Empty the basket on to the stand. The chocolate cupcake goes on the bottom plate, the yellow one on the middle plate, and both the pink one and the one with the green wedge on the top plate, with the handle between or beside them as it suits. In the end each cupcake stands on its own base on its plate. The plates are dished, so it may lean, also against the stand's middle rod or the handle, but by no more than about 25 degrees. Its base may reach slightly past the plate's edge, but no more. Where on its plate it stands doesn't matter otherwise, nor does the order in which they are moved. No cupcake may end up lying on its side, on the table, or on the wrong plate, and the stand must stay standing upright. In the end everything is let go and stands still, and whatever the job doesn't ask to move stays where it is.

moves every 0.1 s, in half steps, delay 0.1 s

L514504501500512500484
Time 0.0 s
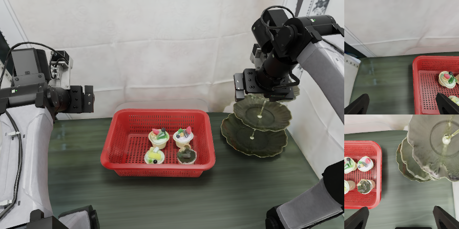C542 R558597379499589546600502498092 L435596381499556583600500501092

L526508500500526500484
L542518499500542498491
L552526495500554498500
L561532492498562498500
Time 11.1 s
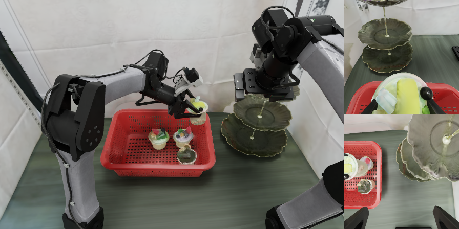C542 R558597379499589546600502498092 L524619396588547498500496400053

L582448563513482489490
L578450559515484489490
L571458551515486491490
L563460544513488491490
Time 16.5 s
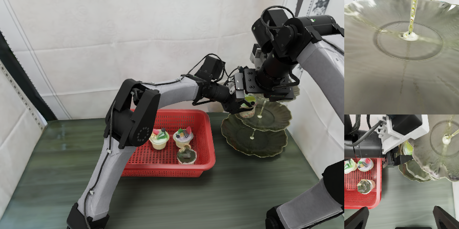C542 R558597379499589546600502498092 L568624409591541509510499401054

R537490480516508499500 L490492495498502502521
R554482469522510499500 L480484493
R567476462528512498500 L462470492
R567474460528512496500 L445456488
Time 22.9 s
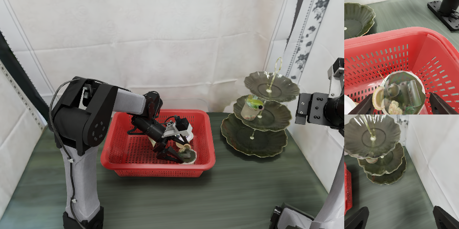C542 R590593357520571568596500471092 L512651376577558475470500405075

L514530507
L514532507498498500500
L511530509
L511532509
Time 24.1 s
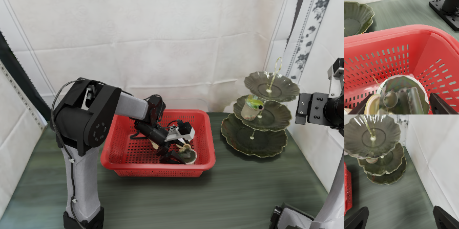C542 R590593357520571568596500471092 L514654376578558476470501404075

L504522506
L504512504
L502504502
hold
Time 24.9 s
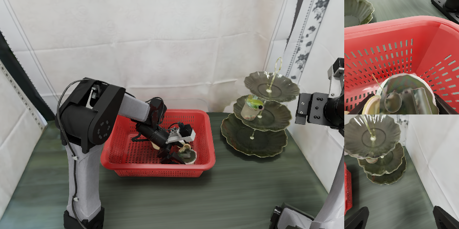C542 R590593357520571568596500471092 L515657376578558476471500404075

L498500500498500500460
L498500500498500500460
L500500500498502500460
L498498500498500500460
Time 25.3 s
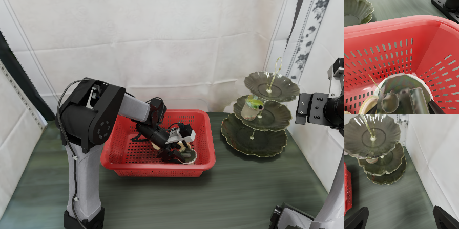C542 R590593357520571568596500471092 L514657376578558476471500404052

L500498500498500500460
L496474494494500504490
L495452488490498505490
L504416498494490502490
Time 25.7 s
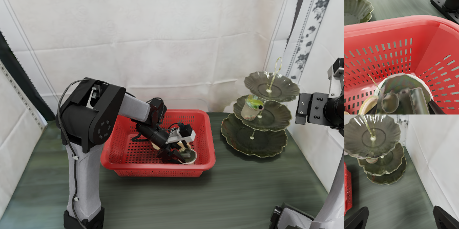C542 R590593357520571568596500471092 L514657376577558475471497404052

L513384511500480498490
L529356524510468493490
L540346533517458489490
L546362535519452489490
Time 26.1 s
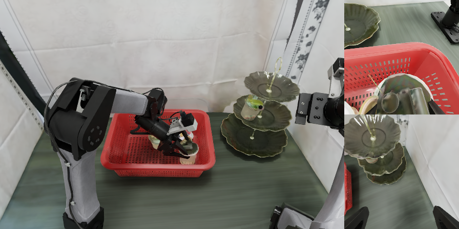C542 R590593357520571568596500471092 L516644375580557479479493402052

L546384535519446487490
L544410531517442487490
L544418535517438485490
L548418539519434481490
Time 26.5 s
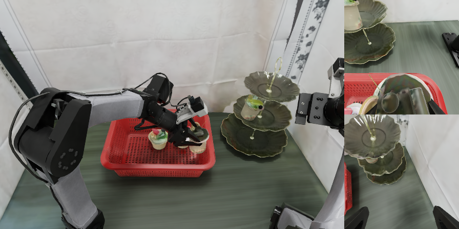C542 R590593357520571568596500471092 L523630375583555498499497400052

L547414543524432477490
L547418543522430475490
L545420545522430473490
L543424545522428471490
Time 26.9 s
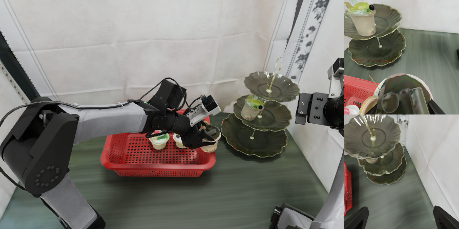C542 R590593357520571568596500471092 L532627373582554518523498403052

L541428543522426469490
L541434541522424469490
L542440539520424467490
L541458541520424469490
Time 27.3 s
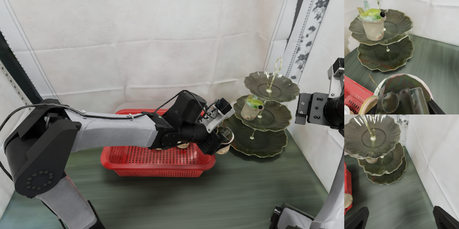C542 R590593357520571568596500471092 L541626371577551539546500411052

L539476543516424473490
L539482543518424473490
L541474543520426471490
L547460545522432469490
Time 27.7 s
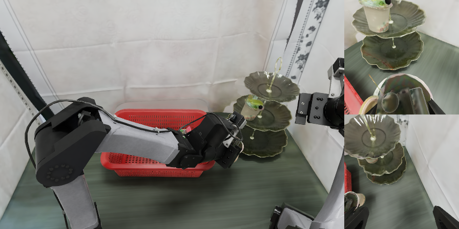C542 R590593357520571568596500471092 L549636369563552558567502425052

L549456543522436469490
L545458541522444469490
L540466537520450473490
L536468532518460477490
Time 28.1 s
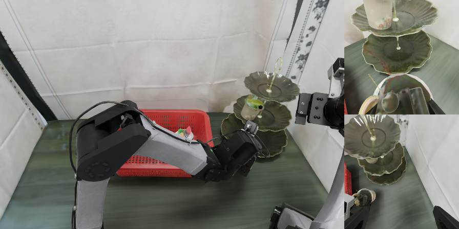C542 R590593357520571568596500471092 L558642370550549571580504441052

L536466530517466479490
L520458527515472479490
L506454524515478481490
L497450522513480483490
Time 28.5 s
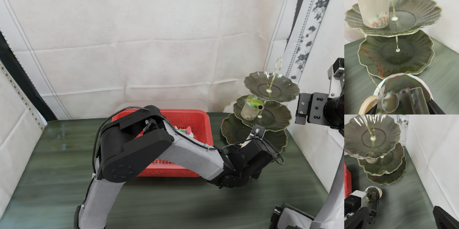C542 R590593357520571568596500471092 L564645372545546576585504448052

L499448522513482485490
L499450522513484485490
L501450520513484485490
L499454518513486485490
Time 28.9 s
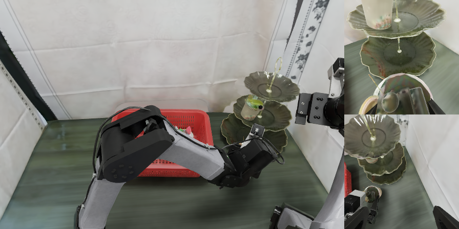C542 R590593357520571568596500471092 L564644372543545578587503450052

L499460514511488487490
L501480516509486493490
L505496518506482496490
L514516525504480500490
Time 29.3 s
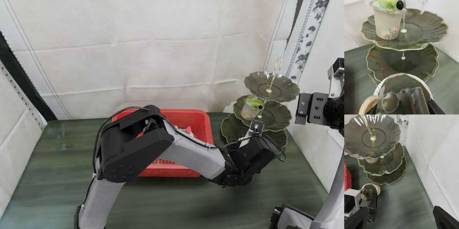C542 R590593357520571568596500471092 L564639375540539583590501456052

L516544531502478506490
L518556537499484512490
L517556541499490514490
L515546545499496512490
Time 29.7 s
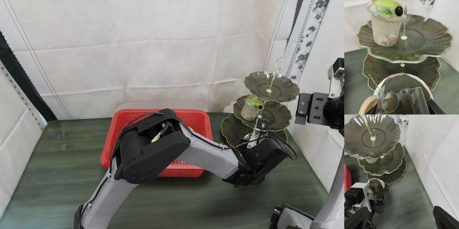C542 R590593357520571568596500471092 L570642379534536587593499464052

L513540551499500510490
L506536555499500510490
L511534551499504508490
L513532541498506506490
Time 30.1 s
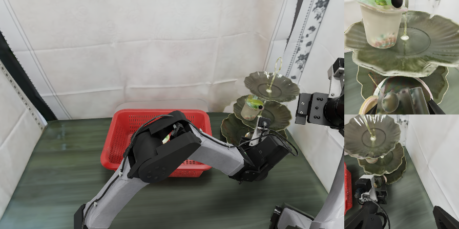C542 R590593357520571568596500471092 L572645386530535588595500468052

L516532533498508506490
L516530527496508506490
L516530525496508506490
L513530521496508506490
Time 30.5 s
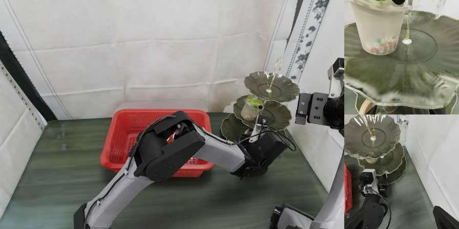C542 R590593357520571568596500471092 L574647391530535589595500469052

L509532519496508506490
L507532516496508506490
L509530515496508506490
L509528515496508506490
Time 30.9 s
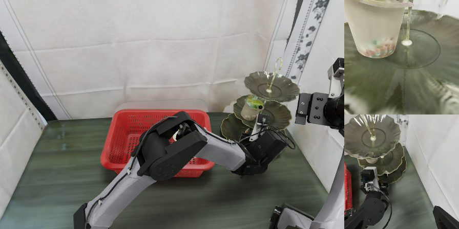C542 R590593357520571568596500471092 L575648393530534589595499469052

L509528513496508506490
L509530513496508506490
L507534514496506506490
L505532512496506506490
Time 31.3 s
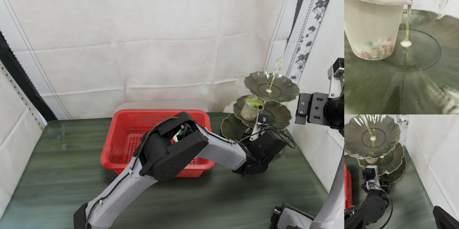C542 R590593357520571568596500471092 L576649395530534589595499469052

L503528510496508506490
L503524508496508506490
L504524506496508506490
L502524506496508506490
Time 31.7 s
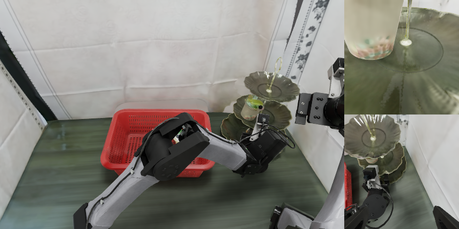C542 R590593357520571568596500471092 L576650395530534589595498469052

L502524506496508506490
L502522504498506506490
L500520502498504506490
L500514498
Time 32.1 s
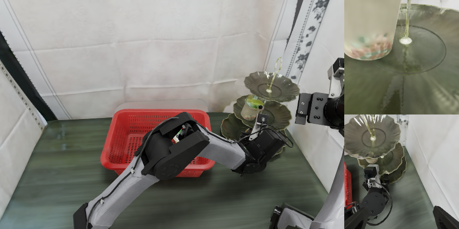C542 R590593357520571568596500471092 L577651396531536588594499467052

L500506498
hold
hold
hold
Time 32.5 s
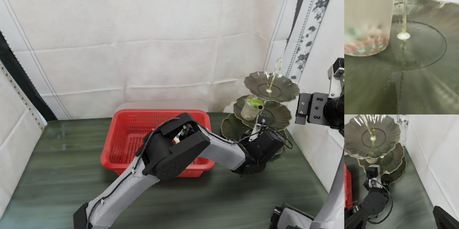C542 R590593357520571568596500471092 L577652396532537587594500466052

L498500500500500500525
L498500500500500500525
L498500500500500500522
hold
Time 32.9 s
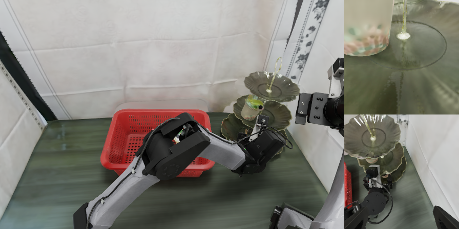C542 R590593357520571568596500471092 L577652396532537587594500466074

hold
hold
L493494490500498500500
L487488479
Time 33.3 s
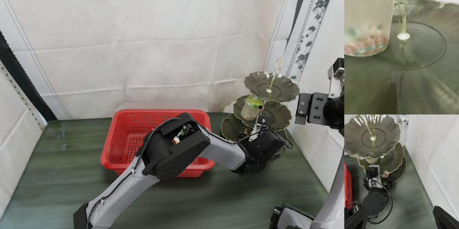C542 R590593357520571568596500471092 L577653396532536587594500466075

L479476459500496502500
L474454444
L469432428502494496500
L465426418502494496500
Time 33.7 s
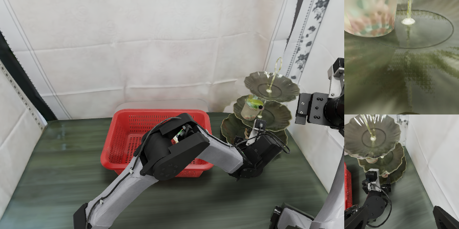C542 R590593357520571568596500471092 L573655392531539587594503465075

L453424423502490496500
L438428434502484498500
L423430447502480500500
L415434456500478500500
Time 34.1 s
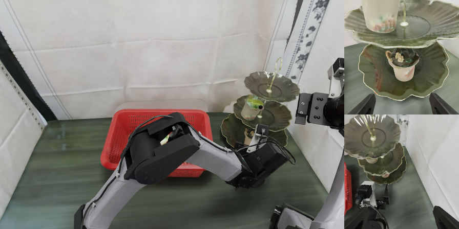C542 R590593357520571568596500471092 L569648379531539587594503465075

L406434464500478502500
L402434470500478502500
L399436475502478502500
L397438477502478504500
